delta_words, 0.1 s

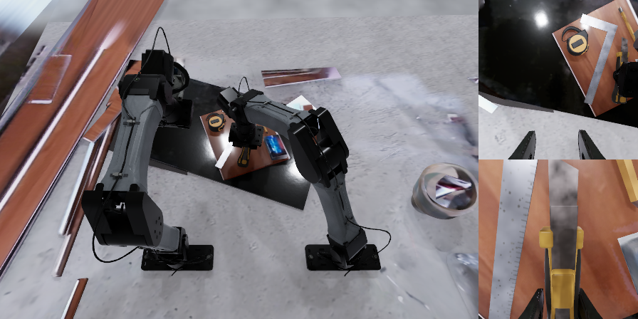R 6 831 519, 2 99 13, 98 0 -18, 30. L -172 638 484, 7 91 40, 99 -1 -13, 41. Camera 874, -2 87 49, 100 2 0

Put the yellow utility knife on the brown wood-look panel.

R right 8 down 8 away 2 tipaway 1 tipright 2 close 14 L tipaway 0 open 1
